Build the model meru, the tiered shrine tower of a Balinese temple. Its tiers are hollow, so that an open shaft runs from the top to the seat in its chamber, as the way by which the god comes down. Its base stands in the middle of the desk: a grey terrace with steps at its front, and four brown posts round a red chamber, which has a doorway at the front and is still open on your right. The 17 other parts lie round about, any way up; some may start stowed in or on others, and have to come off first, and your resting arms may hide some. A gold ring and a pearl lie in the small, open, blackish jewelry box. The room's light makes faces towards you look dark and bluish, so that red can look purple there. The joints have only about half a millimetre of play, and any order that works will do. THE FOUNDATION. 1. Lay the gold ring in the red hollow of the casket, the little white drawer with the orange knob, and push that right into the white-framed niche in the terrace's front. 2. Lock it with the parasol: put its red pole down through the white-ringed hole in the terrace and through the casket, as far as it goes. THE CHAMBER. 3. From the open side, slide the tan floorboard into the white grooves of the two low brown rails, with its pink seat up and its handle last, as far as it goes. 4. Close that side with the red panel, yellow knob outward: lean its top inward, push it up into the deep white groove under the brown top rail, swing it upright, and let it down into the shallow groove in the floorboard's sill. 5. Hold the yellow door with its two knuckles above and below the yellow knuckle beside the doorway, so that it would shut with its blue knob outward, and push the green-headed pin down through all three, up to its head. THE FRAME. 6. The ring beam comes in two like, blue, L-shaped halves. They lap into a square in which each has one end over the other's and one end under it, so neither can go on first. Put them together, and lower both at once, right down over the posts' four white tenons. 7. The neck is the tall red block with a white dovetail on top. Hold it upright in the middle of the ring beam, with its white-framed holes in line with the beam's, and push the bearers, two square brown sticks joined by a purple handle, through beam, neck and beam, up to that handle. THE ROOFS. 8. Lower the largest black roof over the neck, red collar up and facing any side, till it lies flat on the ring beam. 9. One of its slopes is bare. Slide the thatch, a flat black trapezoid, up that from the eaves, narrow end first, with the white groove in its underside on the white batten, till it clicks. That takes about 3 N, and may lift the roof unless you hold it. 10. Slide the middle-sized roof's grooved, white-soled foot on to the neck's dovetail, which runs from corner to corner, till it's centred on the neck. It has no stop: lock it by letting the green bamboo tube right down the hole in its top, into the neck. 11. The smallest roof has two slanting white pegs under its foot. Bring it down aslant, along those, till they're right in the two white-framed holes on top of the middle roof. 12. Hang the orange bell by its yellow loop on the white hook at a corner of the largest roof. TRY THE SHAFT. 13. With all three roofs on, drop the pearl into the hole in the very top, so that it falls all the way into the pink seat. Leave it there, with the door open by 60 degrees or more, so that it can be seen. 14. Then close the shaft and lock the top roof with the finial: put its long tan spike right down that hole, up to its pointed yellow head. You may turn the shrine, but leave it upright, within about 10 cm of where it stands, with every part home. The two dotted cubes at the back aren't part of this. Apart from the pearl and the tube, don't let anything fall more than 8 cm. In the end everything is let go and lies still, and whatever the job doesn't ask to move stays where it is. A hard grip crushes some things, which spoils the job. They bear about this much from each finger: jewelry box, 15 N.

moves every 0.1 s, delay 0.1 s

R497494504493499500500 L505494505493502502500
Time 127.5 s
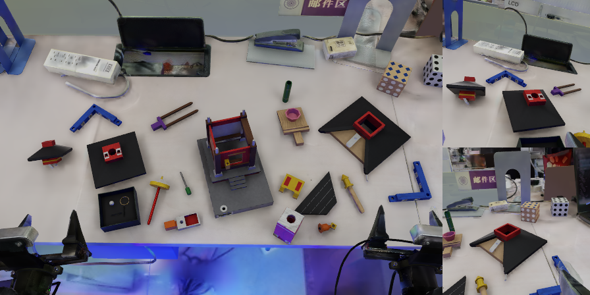C562 R580680315507506600600506492088 L420679313498511599599484504088

R493488508486497499500 L511489509487503503500
R491481510482496499500 L513482512484504504500
R491483509480496498500 L512483513483504505500
R491486509479496498500 L512485512482504506500
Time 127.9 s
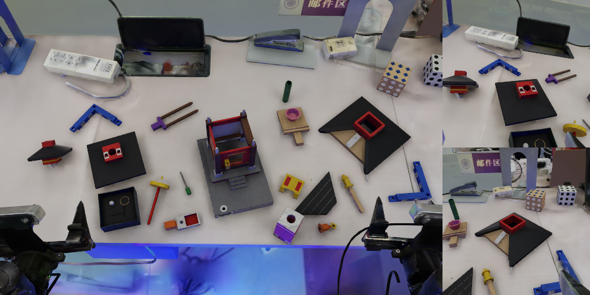C562 R577673319503527596600504496088 L425673318503531595599488501088

R492487508479497498500 L513486511481504506500
R492487508479497498500 L513486511481504505500
R492487507479496499500 L513487511480504505500
R491487507478496499500 L512487510480504505500
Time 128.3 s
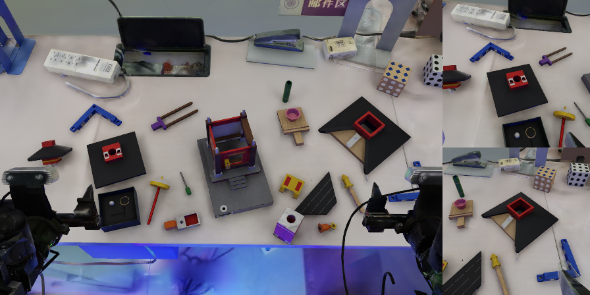C562 R574667323500551586600501499088 L431666323505553584600494497088

R490487506478496499500 L512487509480504505500
R490489504480496499500 L511488507482504505500
R492490502481496499500 L510490506483504505500
R495495500488497499500 L505496502489503503500
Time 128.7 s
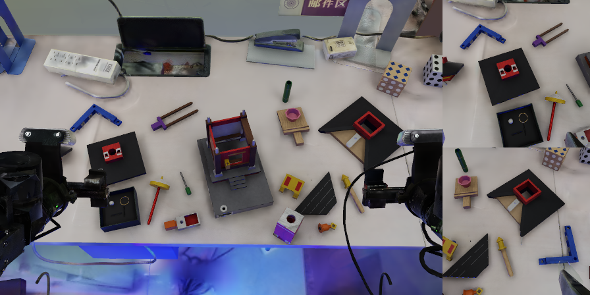C562 R571661327498572570600500503088 L436661327506572569600499492088

R497500497495498500500 L501500498495501502500
R498502496 L500501497
R498499499
R498499499
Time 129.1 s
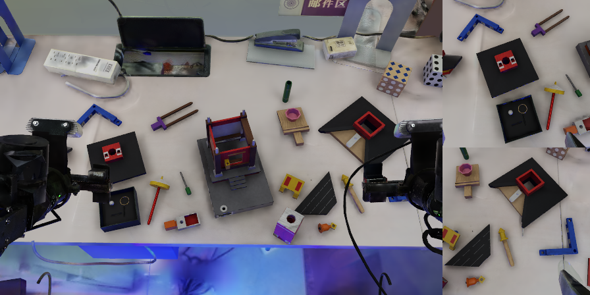C562 R570661326497575567600500504088 L436661327506575566600500491088

R498500499
hold
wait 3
R496494507498499500500
R492489514496499500500
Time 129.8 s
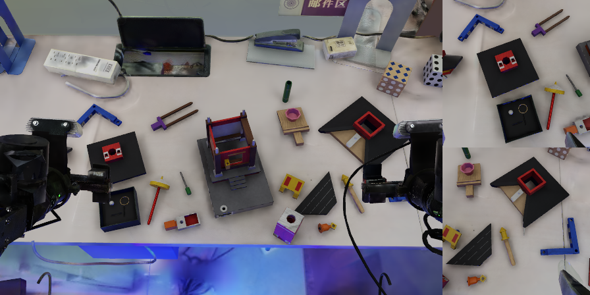C562 R569660327496575566600500506088 L436661327505575566600500492088

R489499524495499500491
R488512528494499500491
R488518531494499500495
R488517531496499500487
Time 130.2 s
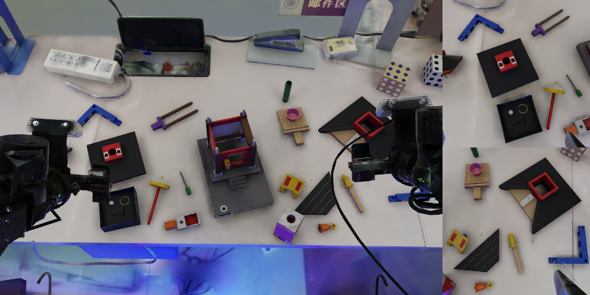C562 R564663337494581559600501509080 L436661327505575566600500492088

R488518530497500500487
R487519529497500500493
R487520528497500499489
R487522527497500499490
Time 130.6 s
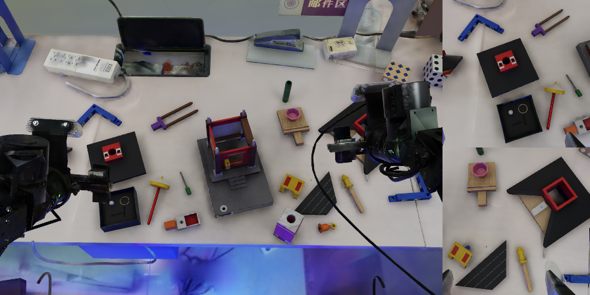C562 R559671347493584553599501512063 L436661327505575566600500492088

R487523526497500499495
R487525525497500499492
R487526523497500499492
R487527522497500499500
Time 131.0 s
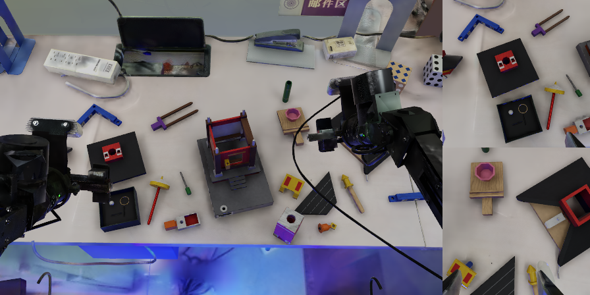C562 R553682356492587548599501514051 L436661327505575566600500492088

R488527521497500499500
R488528519497500499500
R488529518498500499500
R488529516498500499500
